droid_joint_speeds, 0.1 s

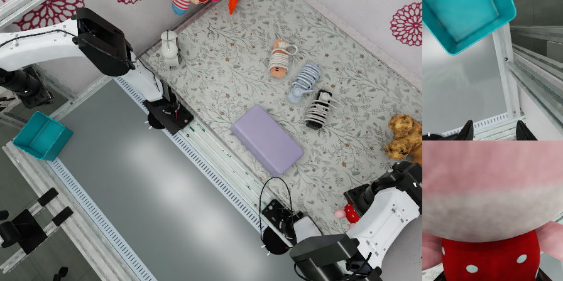R joints -10 71 52 -73 20 16, 166 -390 119, -7 -35 -93, -41 -84 35, 64. L joints 147 102 100 -82 9 -21, -282 514 193, 0 20 -98, 21 96 20, 40. Camera -134 -61 863, 17 18 -97, 72 -69 0

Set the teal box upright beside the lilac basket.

[0.00, 0.00, 0.00, 0.00, 0.00, 0.00, 0.74, 0.20, 0.37, 0.24, 0.08, -0.08, -0.30, 0.57]
